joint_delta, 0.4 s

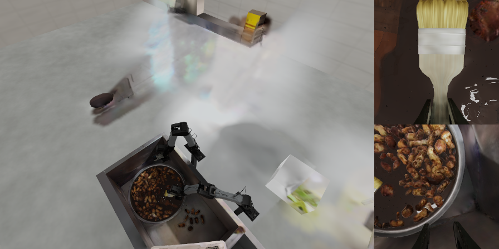R joints -32 106 30 9 -8 -17, 272 -440 -72, 40 -9 -91, -22 -98 0, 32. L joints -53 179 127 -21 0 -5, 330 -146 -263, 17 -24 -96, -75 -66 4, 22. Camera 532 257 1447, -37 -47 -80, -78 62 0

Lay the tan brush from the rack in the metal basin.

R500500500500500500501 L500540555497480501489
